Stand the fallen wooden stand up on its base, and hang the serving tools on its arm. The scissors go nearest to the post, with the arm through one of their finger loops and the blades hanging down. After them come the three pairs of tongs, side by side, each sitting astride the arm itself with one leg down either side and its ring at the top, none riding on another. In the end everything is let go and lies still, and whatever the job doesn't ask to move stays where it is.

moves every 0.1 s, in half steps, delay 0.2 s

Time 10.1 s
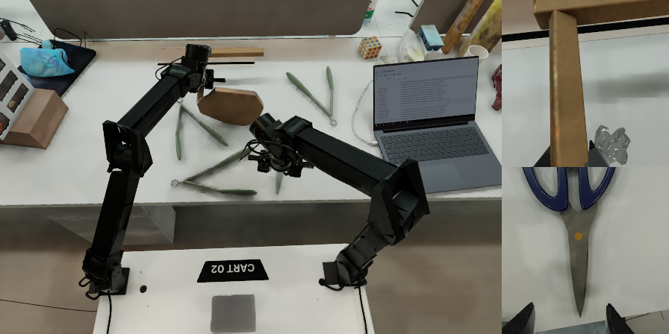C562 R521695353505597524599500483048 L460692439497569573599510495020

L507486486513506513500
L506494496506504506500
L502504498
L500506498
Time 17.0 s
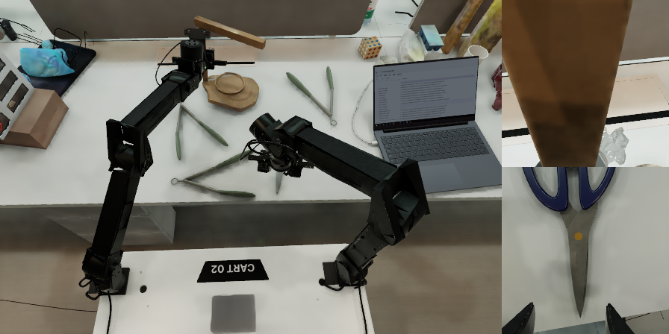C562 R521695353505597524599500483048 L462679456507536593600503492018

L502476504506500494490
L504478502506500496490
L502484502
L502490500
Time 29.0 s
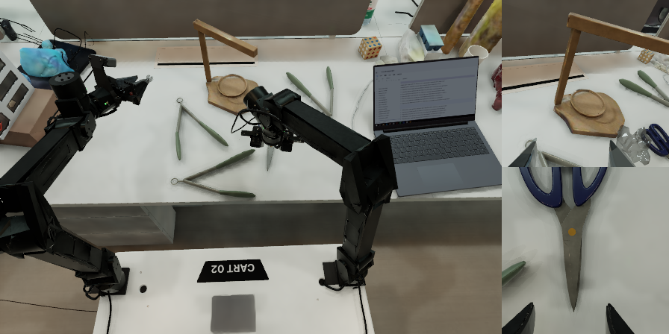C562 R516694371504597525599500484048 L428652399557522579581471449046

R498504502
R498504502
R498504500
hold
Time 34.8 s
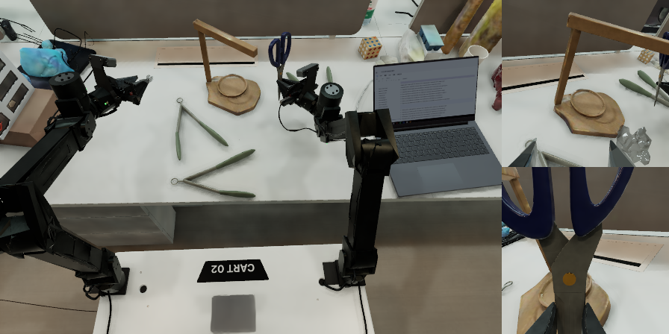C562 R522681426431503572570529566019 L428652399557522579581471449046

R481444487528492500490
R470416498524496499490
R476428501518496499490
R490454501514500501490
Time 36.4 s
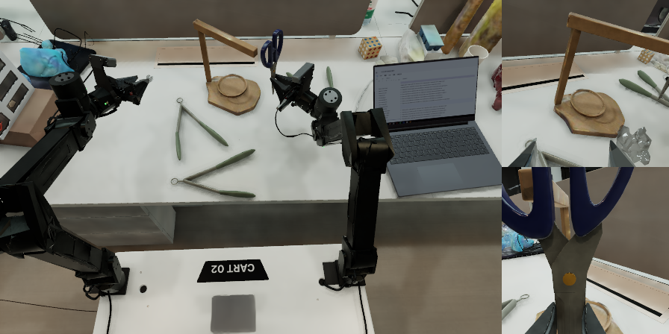C562 R516672420423485562562507579019 L428652399557522579581471449046

R490508507502498504490
R477516513506496506490
R471528516504494508490
R471532514502494506490
R477520515
R479512515
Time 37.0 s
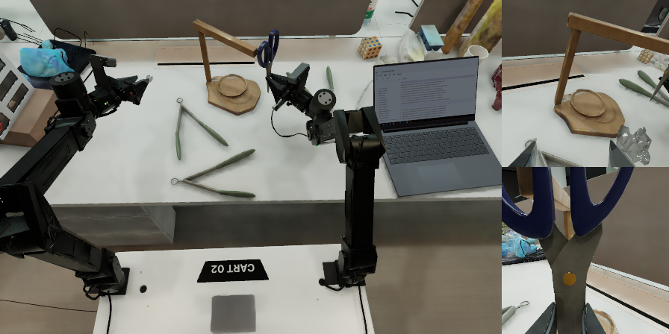C562 R513673422422480559559506580019 L428652399557522579581471449046

R483512513
R485518513
R487520511
R487520511
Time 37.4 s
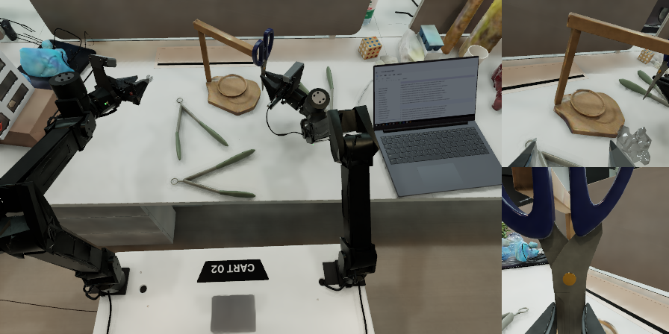C562 R509673425422477558558506581019 L428652399557522579581471449046

R489518509
R487520509
R485516511
R485514511
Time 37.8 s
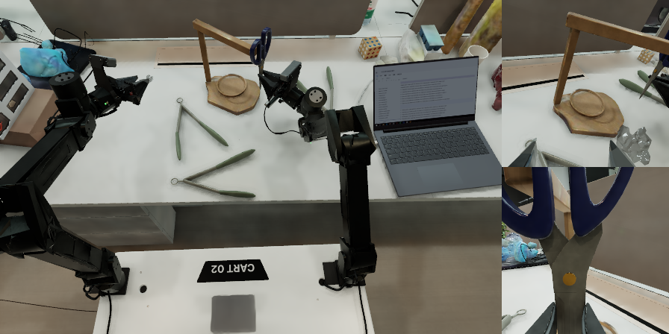C562 R507674426422477558558506581019 L428652399557522579581471449046

R485514511
R485514513
R485516513
R490516507
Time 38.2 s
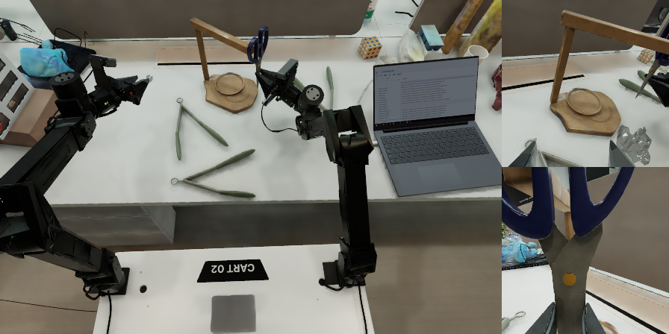C562 R505674428422477558558506581019 L428652399557522579581471449046

R494514504
R498514504
R498514504
R496514502
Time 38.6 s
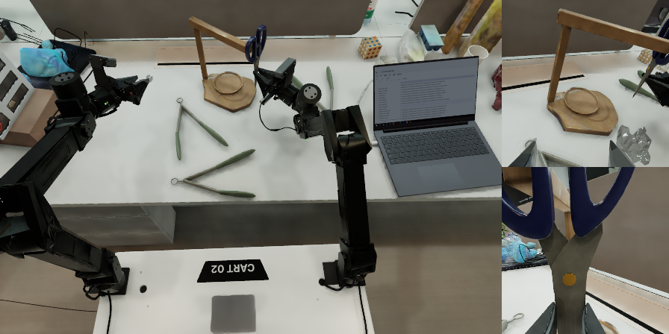C562 R504674429422477558558506581019 L428652399557522579581471449046

R498516502
R498514502
R498510500
hold
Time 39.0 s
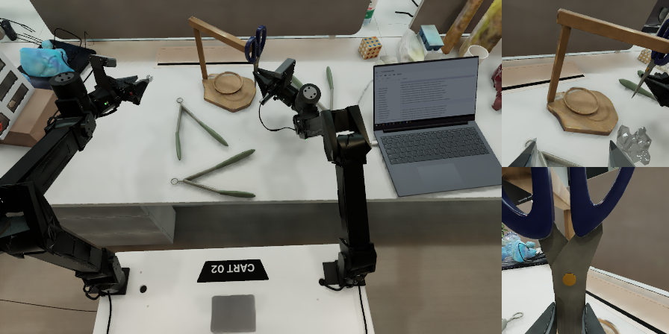C562 R503675429422478558558507581019 L428652399557522579581471449046

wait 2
R496502500500502500490
R492506502498504498490
R490502503
R490498505
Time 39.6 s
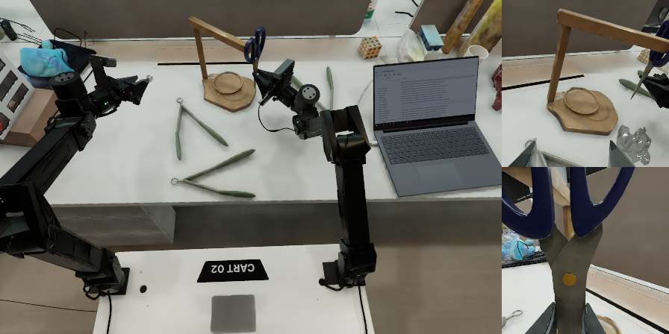C562 R503676429422479559559507580019 L428652399557522579581471449046

R488494507
R487494509
R489502509
R494506506
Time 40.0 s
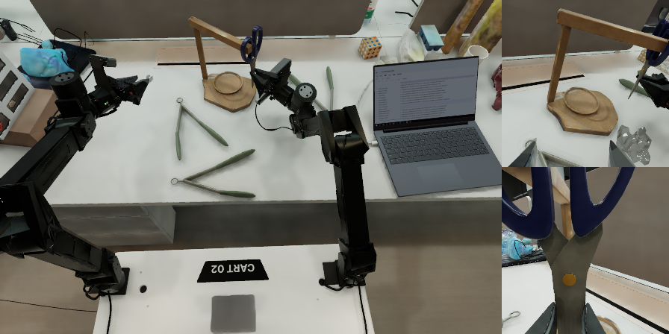C562 R501676431423480560560507580019 L428652399557522579581471449046

hold
hold
hold
hold
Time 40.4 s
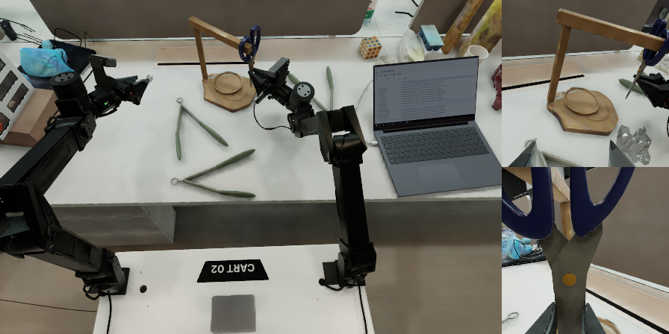C562 R500676432423480560560507580019 L428652399557522579581471449046

hold
R485500511
R473498520500502500490
R456500532
R448502537
R445506543496500498490
R443506545
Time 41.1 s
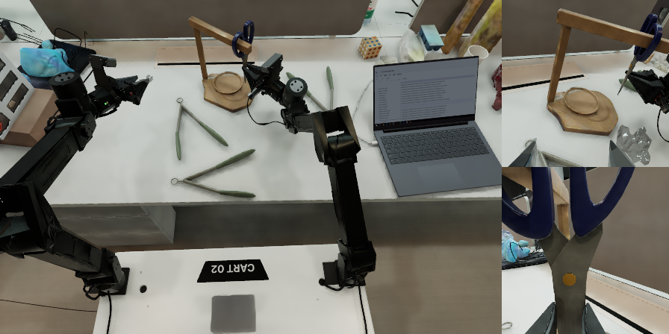C562 R495675435423480560560507579019 L428652399557522579581471449046

R447504543496500496490
R454504537
R464504530
R471504524
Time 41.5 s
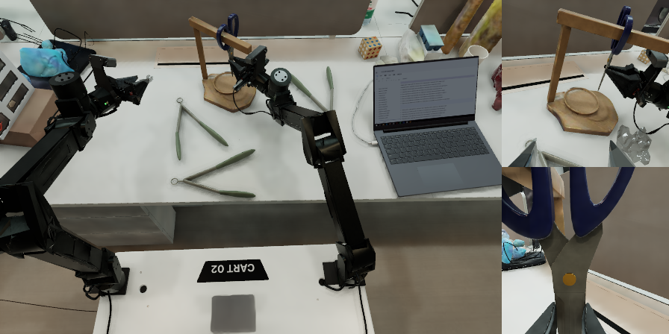C562 R484676444422481560560507580019 L428652399557522579581471449046

R477504521
R479502517498502498490
R483500513
R487498509
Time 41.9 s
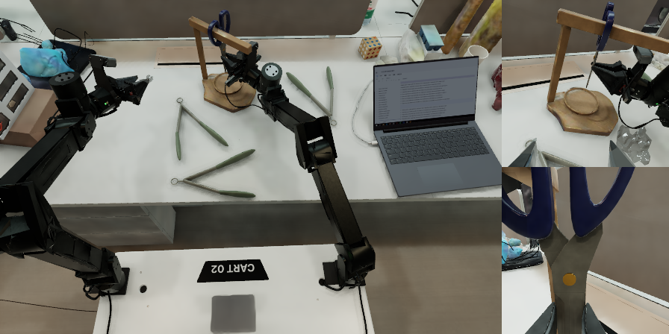C562 R478677449422482561560507579019 L428652399557522579581471449046

R490500507
R490502507
R488504507
R490504507
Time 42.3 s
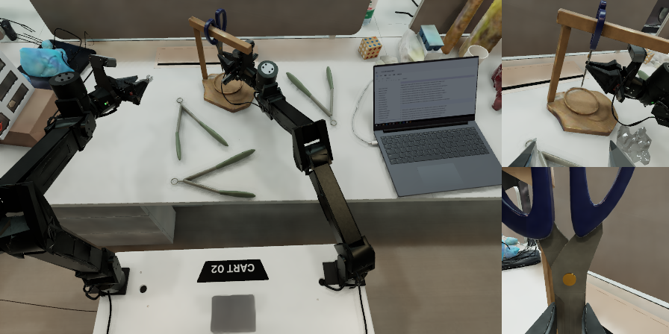C562 R475678452423483561561507579019 L428652399557522579581471449046

R494502506
hold
hold
hold
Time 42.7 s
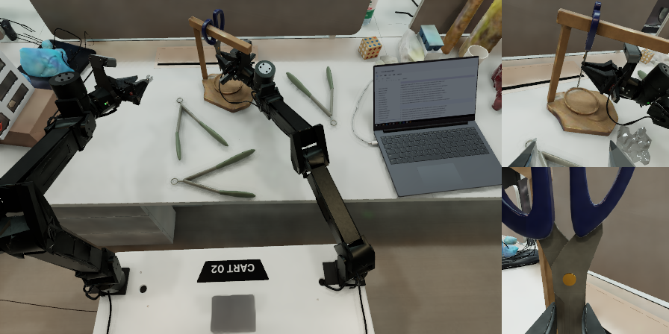C562 R473679453423483561561507579019 L428652399557522579581471449046

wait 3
R500498500500500500528
R500498500500500500528
R500498500500500500522
R500500498500498500505
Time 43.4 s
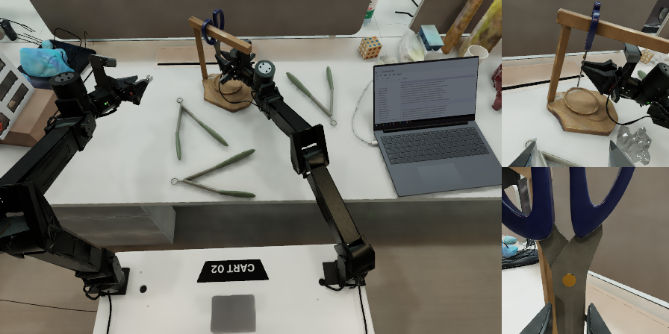C562 R473679453423484561561507579033 L428652399557522579581471449046

hold
hold
hold
R521504485
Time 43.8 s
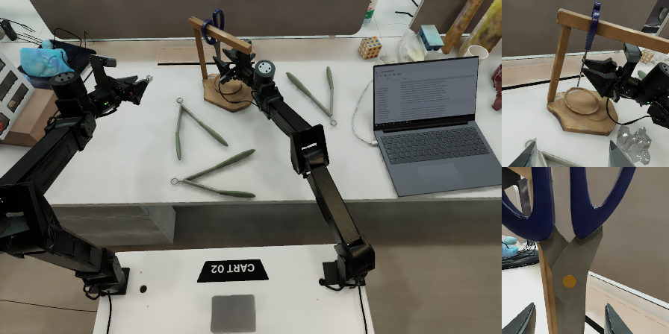C562 R473678453423483561561507579046 L428652399557522579581471449046

R540510468
R541506452498500498500
R535504446496502494500
R497512446489500483500
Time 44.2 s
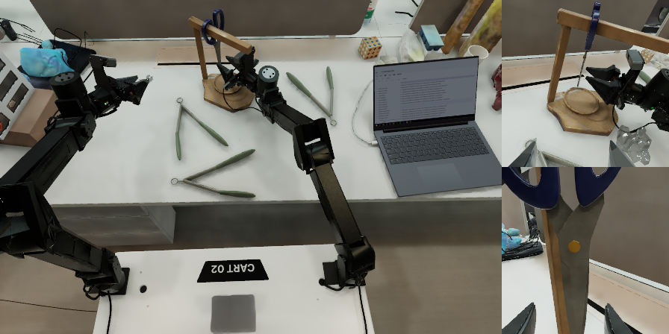C562 R476683450422486561560508579046 L428652399557522579581471449046

R463522448483498475500
R464518464487498481500
R464522462483496477500
R464528456480498471500
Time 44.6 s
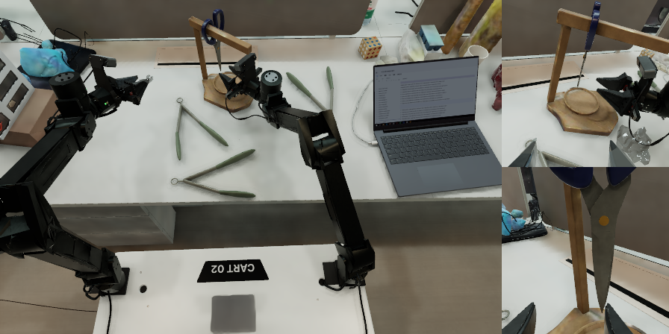C562 R477685439421499561561508579046 L428652399557522579581471449046

R478516469485500477500
R471514454487496475500
R473522442482494469500
R482514459487496477500
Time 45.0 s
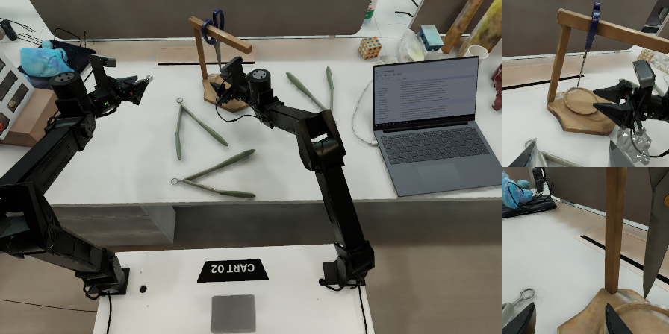C562 R470688432421516559561507579046 L428652399557522579581471449046

R483508449489494475500
R488514437486494469500
R489508449487494475500
R489504441489492475500
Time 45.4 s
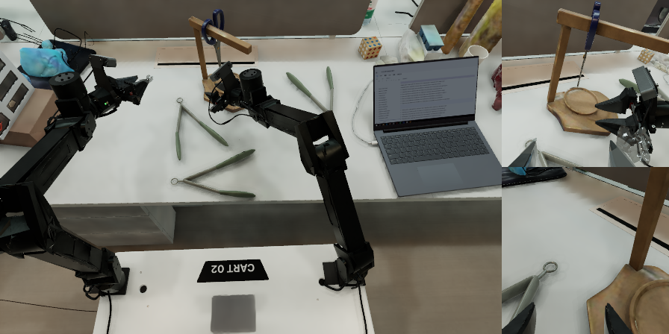C562 R467689424423531555560505580046 L428652399557522579581471449046

R500512432486492471500
R499506440489492475500
R500504436489490475500
R508510426488490471500
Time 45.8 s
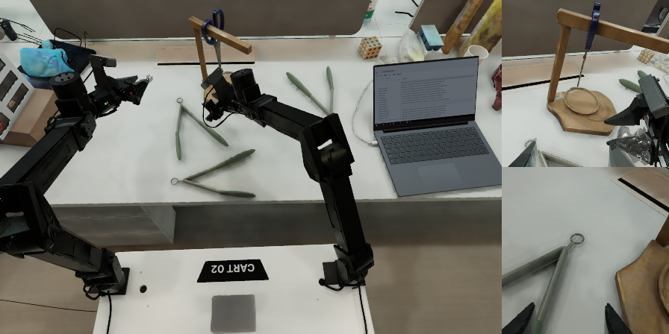C562 R465689411428549548556501583046 L428652399557522579581471449046

R510508428488490473500
R512504427489488473500
R518510423488488471500
R518510423489490473500
